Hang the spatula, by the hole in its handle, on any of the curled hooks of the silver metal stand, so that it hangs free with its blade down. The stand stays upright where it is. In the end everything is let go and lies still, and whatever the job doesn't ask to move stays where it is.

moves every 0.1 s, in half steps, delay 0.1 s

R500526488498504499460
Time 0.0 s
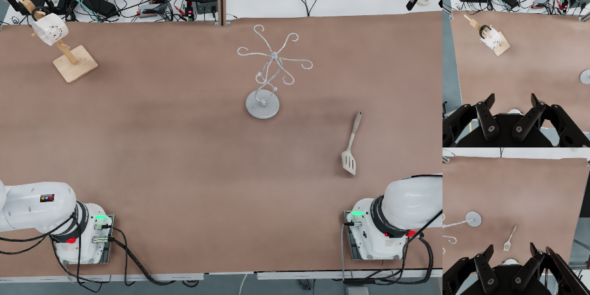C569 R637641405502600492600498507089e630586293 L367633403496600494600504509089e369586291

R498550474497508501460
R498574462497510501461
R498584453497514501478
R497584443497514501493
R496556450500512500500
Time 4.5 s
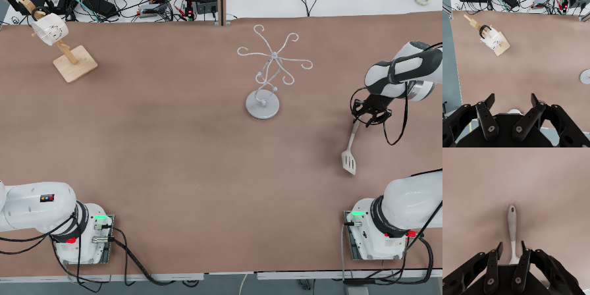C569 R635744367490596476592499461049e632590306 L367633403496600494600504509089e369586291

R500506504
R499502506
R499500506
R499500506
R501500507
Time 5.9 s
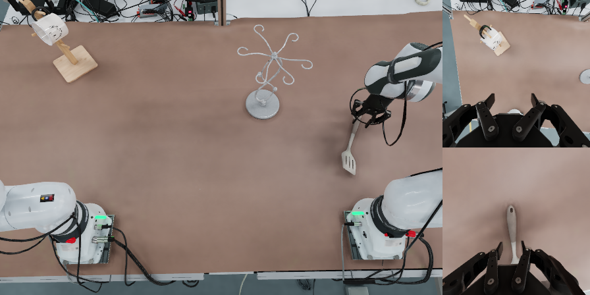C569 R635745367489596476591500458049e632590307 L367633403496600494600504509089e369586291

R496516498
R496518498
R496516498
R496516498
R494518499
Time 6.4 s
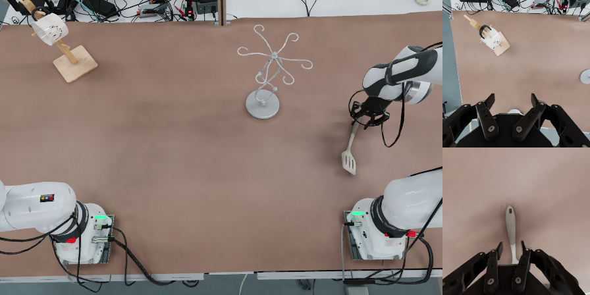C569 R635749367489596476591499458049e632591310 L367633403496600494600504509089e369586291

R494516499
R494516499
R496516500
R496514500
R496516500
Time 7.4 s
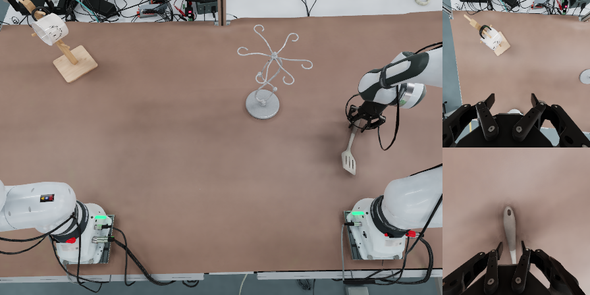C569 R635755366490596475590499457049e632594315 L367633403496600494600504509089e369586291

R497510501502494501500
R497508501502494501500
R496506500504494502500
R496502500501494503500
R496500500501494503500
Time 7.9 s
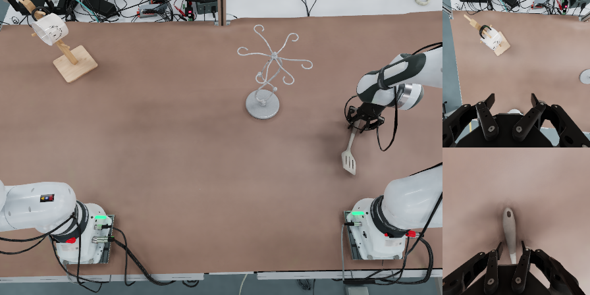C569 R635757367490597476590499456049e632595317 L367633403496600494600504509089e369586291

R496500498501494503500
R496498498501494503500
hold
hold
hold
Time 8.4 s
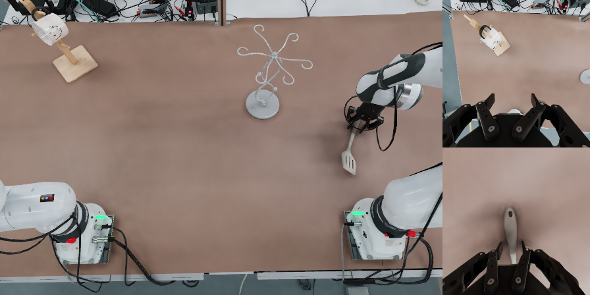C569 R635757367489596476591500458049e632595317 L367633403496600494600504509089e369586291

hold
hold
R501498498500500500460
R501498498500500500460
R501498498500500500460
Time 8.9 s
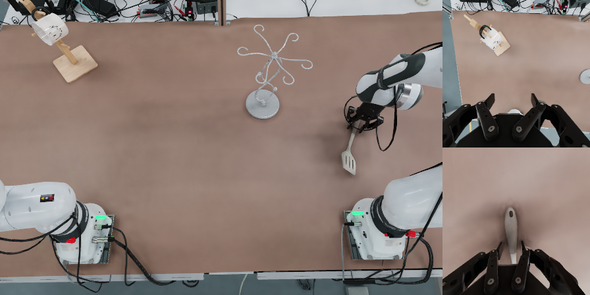C569 R635757367489596476591500459039e632595317 L367633403496600494600504509089e369586291

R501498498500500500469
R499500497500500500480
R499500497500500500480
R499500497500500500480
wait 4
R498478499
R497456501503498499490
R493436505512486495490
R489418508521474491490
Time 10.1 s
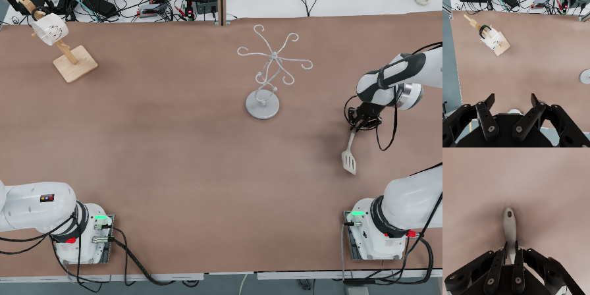C569 R634756367489597477591500459020e632594315 L367633403496600494600504509089e369586291

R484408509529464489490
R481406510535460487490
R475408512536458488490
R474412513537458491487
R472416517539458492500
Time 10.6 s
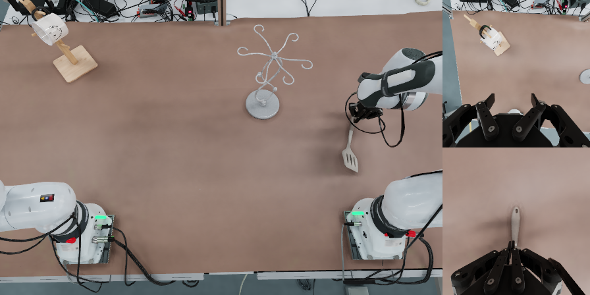C569 R631743371497600492598501479002e630588302 L367633403496600494600504509089e369586291

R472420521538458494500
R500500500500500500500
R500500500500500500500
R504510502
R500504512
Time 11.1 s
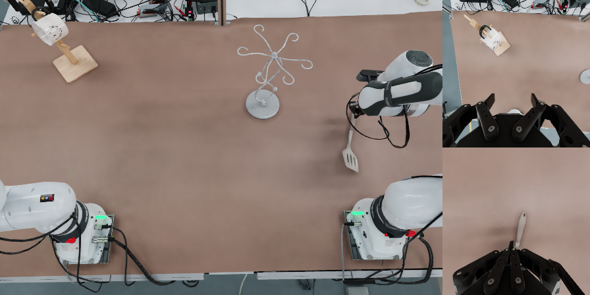C569 R628737372499600503600502492000e629585291 L367633403496600494600504509089e369586291

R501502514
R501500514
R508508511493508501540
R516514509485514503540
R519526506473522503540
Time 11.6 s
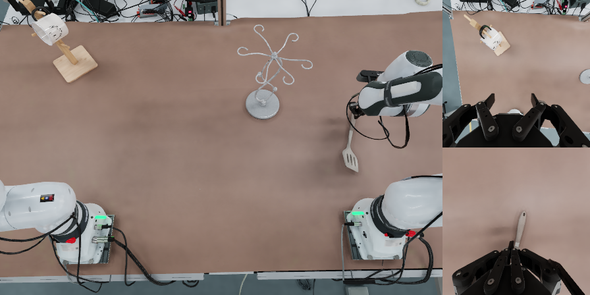C569 R629737372498600502600502491008e629586293 L367633403496600494600504509089e369586291

R521536507466530504534
R519546511461534504522
R516556513459534505510
R510560515467528502500
R507560516476520503500
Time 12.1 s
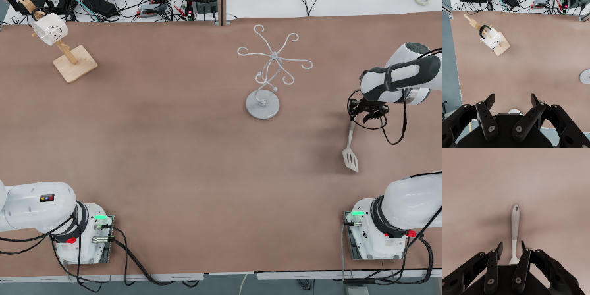C569 R632743370494598483597502476049e630588303 L367633403496600494600504509089e369586291

R506554515486514501500
R503544511491510500500
R503526511494506499500
R502520513496506498500
R502518513
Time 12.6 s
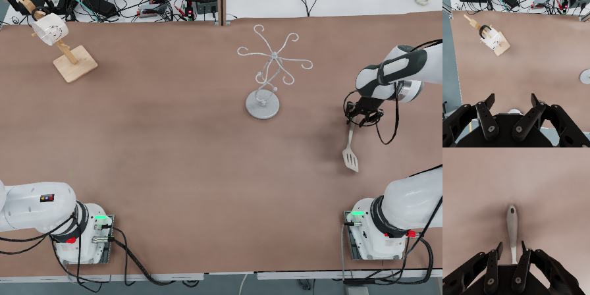C569 R632752370492597475596501471049e631594314 L367633403496600494600504509089e369586291

R502514513
R502516513
R501518514
R501520514
R501520514
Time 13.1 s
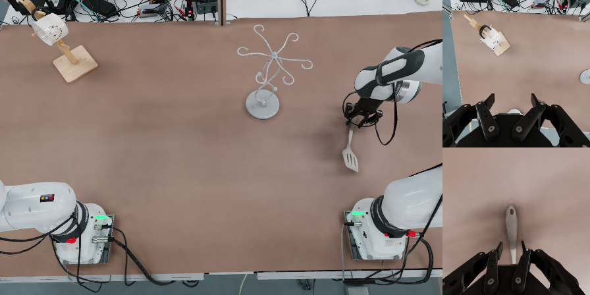C569 R633754370492596475595501470049e631595316 L367633403496600494600504509089e369586291

R501520514
R501516514
R501512514
R499508513
R499506513
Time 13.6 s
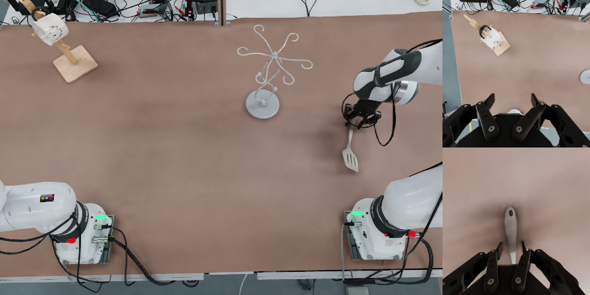C569 R633756370492596475595500470049e631596318 L367633403496600494600504509089e369586291

R500506512
R500504509
R500504504
hold
hold
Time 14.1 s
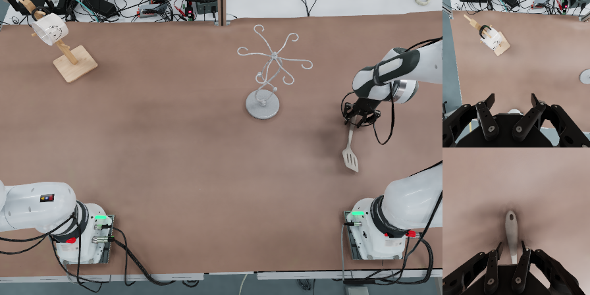C569 R633757372492596475595500468049e631597320 L367633403496600494600504509089e369586291

hold
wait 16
R499498493
R501498487
R501498487500498500460
R500498488502498501460
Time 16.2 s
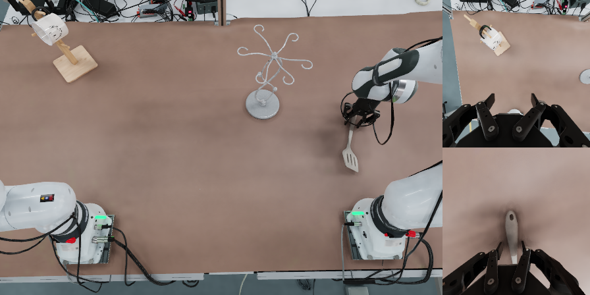C569 R633757372492596475595500468048e631597320 L367633403496600494600504509089e369586291

R500496491503498499460
R500500488500498500469
R499496486500498500479
R500496484500498500479
R501494487500498500479
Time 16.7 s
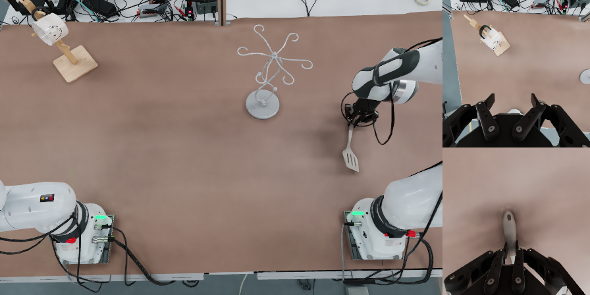C569 R633757372492597476595500468021e631597319 L367633403496600494600504509089e369586291

R500494488
R500494488
R500494488
R500494488
R501494489
R502494492
R502494496
R502494501
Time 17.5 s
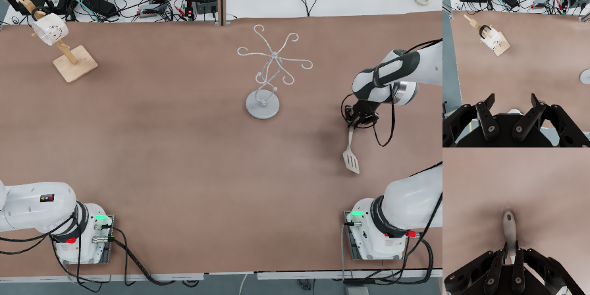C569 R633757370492597475595500468021e631596319 L367633403496600494600504509089e369586291

R503494504
R503496504
hold
hold
hold
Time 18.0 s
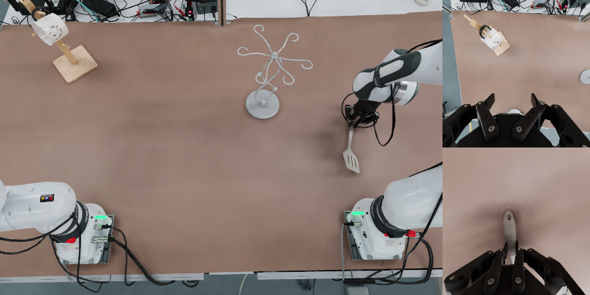C569 R633756371492597476595500469021e631595317 L367633403496600494600504509089e369586291

hold
R500478500
R499456502
R493426505505492498490
R489402508514486496490
R484402509521476495490
R480410503526470494490
R476420503531466494490
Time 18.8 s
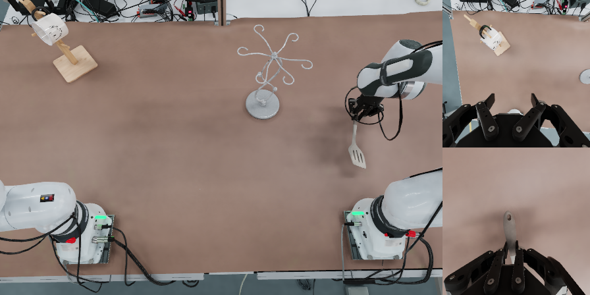C569 R632742374497599484598500479021e630590305 L367633403496600494600504509089e369586291

R475428509534464496490
R472434514535464499490
R469434519537462500490
R469434524536462501490
R465434526537462502490
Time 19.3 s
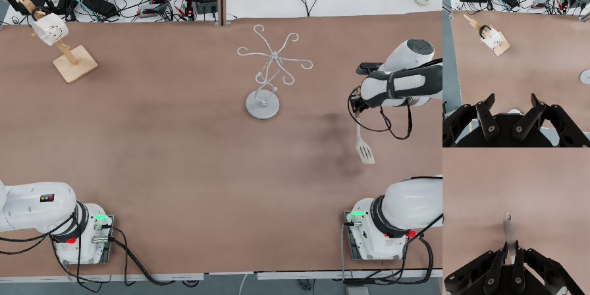C569 R627730377499600506600501504021e630585288 L367633403496600494600504509089e369586291

R461434529537464504490
R458434530536466509490
R458434531534466512490
R457436533534466512490
R455438537535466515490
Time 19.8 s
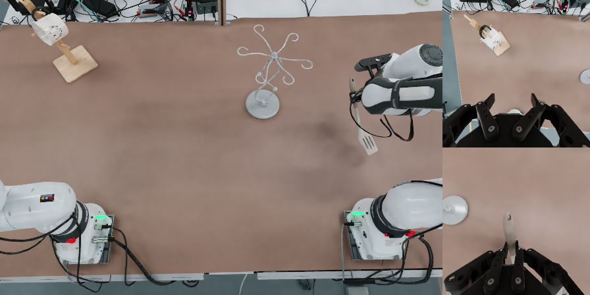C569 R621720382493597525596500527021e631584277 L367633403496600494600504509089e369586291

R452438537534466517490
R452440537533466518490
R451440539532466520490
R450442541531466522490
R447440542530466524490
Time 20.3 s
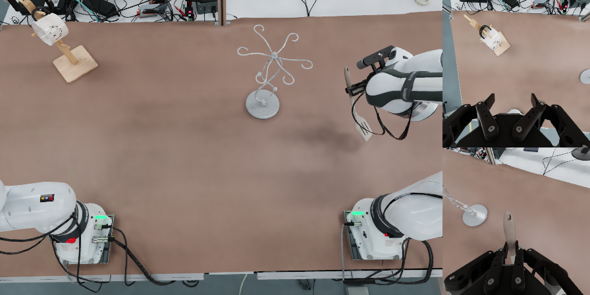C569 R613711388476588540587501549021e642585273 L367633403496600494600504509089e369586291

R444438547529466525490
R443432553530466528490
R443430558531468531490
R445428559530468533490
R447426560529468534490e622566535
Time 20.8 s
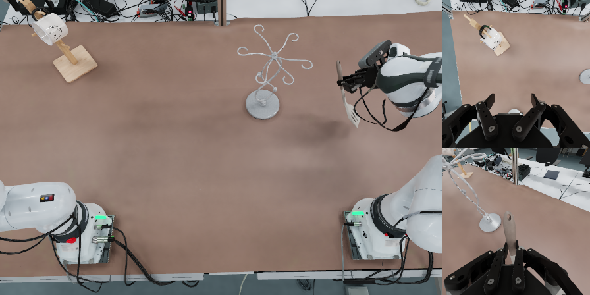C569 R601704393452576544569502572021e664592279 L367633403496600494600504509089e369586291

R447424562528468536490e616574539
R448424565527468538490
R449424568524468539490
R448426569523470540490
R450426570523470540490
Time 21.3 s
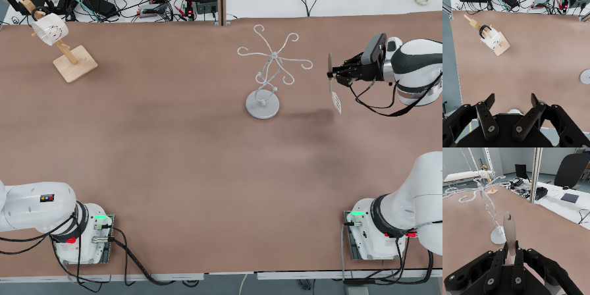C569 R590698399428559538549504587021e683604287 L367633403496600494600504509089e369586291

R470436563518480530490
R475442562517482528490
R480446557516484525490
R482448557514484524490
R492452555513490518490
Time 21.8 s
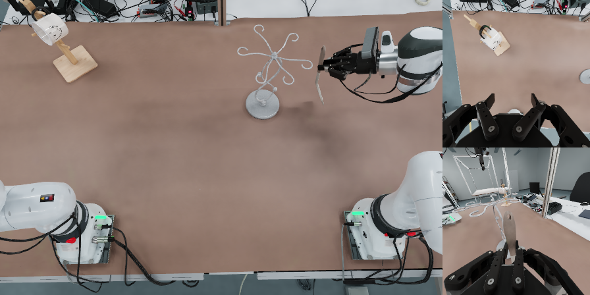C569 R580694402414543527533506594021e691615296 L367633403496600494600504509089e369586291

R496456553514492517490
R500460550512494516490
R499462547512494516490
R501462548510496515490
R502462549510496515490
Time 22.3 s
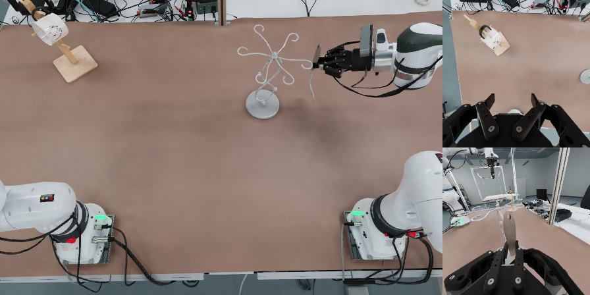C569 R576693403409536521525507597021e694622301 L367633403496600494600504509089e369586291

R502462549511496513490
R505462549511496513490
R512462548510500510490
R517464548510504508490
R522464547509506505490
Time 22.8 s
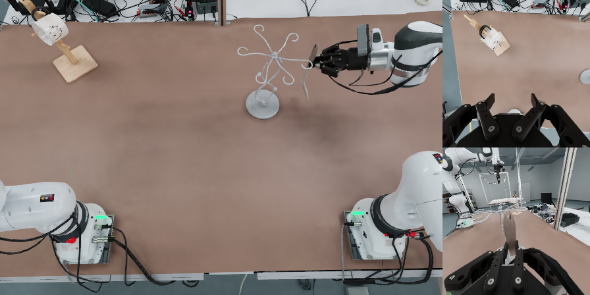C569 R573692404406531517520507598021e695626305 L367633403496600494600504509089e369586291

R523464545509506505490
R524466543508506502490
R526466544508506502490
R520468538508504502490
R512476523505502503490
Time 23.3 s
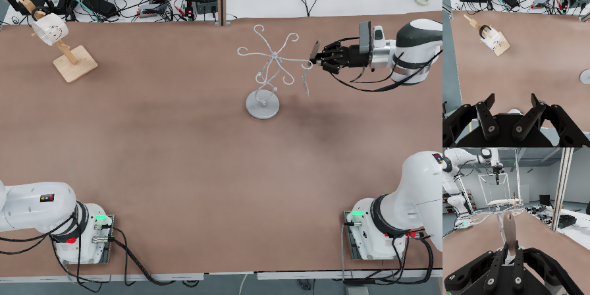C569 R575690408406529519522505598021e696627305 L367633403496600494600504509089e369586291

R504484509
R500494500
R498498495
R498500495
R500502496
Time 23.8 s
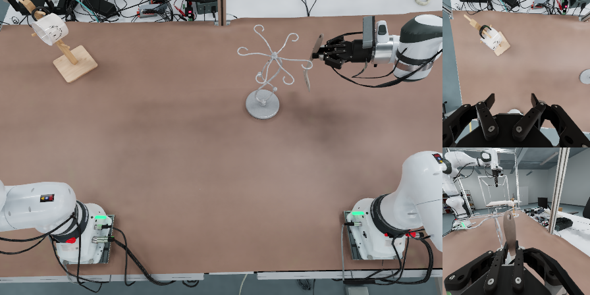C569 R575688410406528520522504598021e696627306 L367633403496600494600504509089e369586291

R500502496
R500502496
R485510494
R471518491500502500490
R453528490
R439538491501506498490
R433540493
R434540495
R442532498
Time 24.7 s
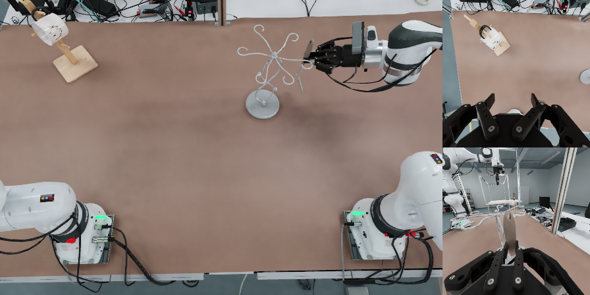C569 R567691407406529520521502598021e695630310 L367633403496600494600504509089e369586291

R450528500497506501490
R459522500497506501490
R463518500497506501490
R468516500
R470514501
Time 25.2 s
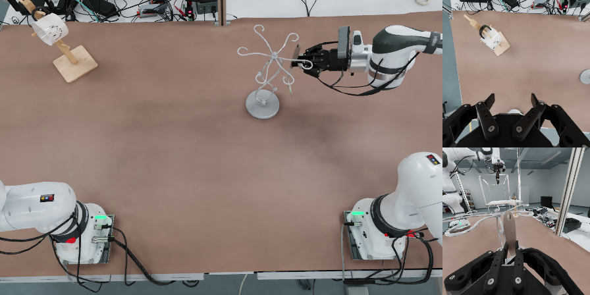C569 R558694406406528520521502598021e694635317 L367633403496600494600504509089e369586291

R472514501
R474514502
R478512506
R481510510
R486510517
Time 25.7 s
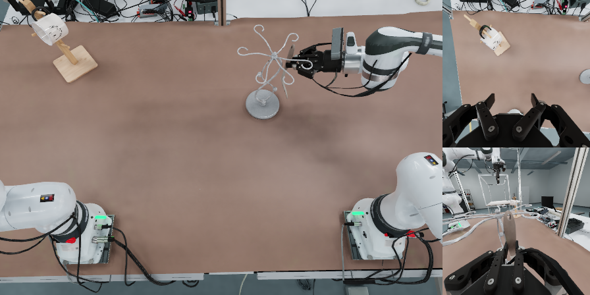C569 R553694405406528520521503598021e692637320 L367633403496600494600504509089e369586291

R489508524
R494506531
R497508535498506499490
R497508535496506498490
R498510533
